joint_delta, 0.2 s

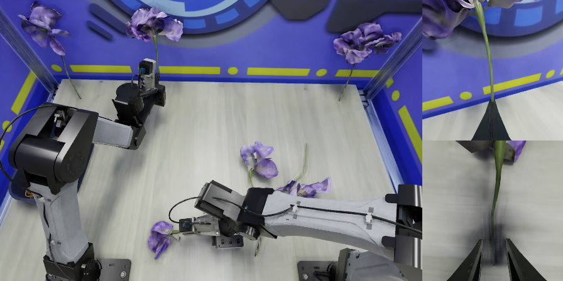R joints 67 94 49 -30 -8 -27, 102 -6 19, -3 30 -95, 100 9 0, 37. L joints -13 124 59 60 -1 5, 552 184 124, 97 -21 -8, -22 -97 -10, 0. Camera -11 5 702, 50 1 -87, 1 -100 0

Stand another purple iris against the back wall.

R499516505500501499501 L501507503501503494500
